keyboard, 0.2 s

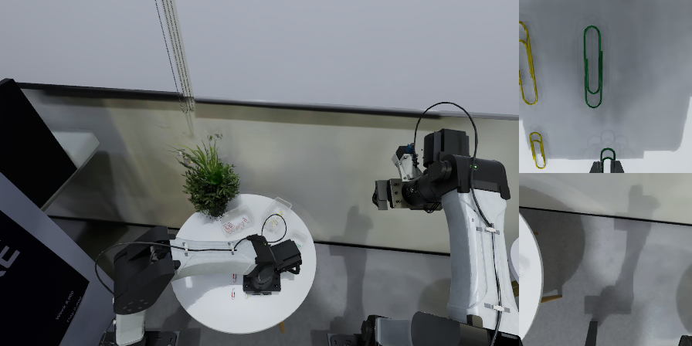R 345 495 390, 1 87 49, 100 -1 -1, 92. L 14 772 273, 3 100 8, 100 -3 0, 7. Camera 806, 1 72 70, 100 -1 0

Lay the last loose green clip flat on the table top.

L> r1 w1 x5
